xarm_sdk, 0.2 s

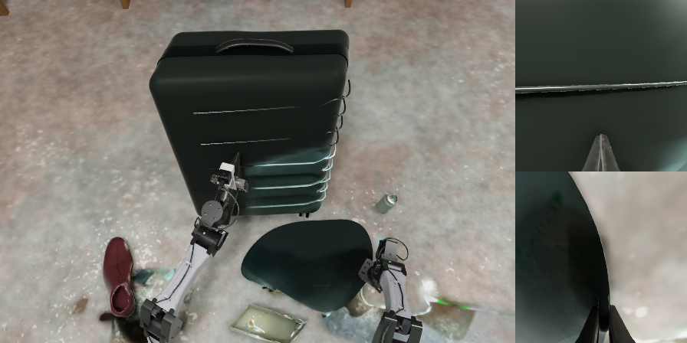R 314 -391 38, 14 2 -99, -56 -83 -10, 10. L 555 58 483, 91 -26 31, -28 -96 1, 0. Camera 16 -13 1436, 46 1 -89, 0 -100 -1
right.set_servo_cartesian([314.2, -390.9, 38.0, -174.4, -5.9, -34.5])
right.set_gripper_position(90)
left.set_servo_cartesian([555.2, 57.5, 482.8, 1.4, -72.1, 162.4])
left.set_gripper_position(0)

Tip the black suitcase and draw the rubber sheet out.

right.set_servo_cartesian([281.5, -470.0, 56.0, -179.7, -9.4, -31.9])
right.set_gripper_position(0)
left.set_servo_cartesian([561.0, 56.1, 467.7, -0.5, -74.4, 164.8])
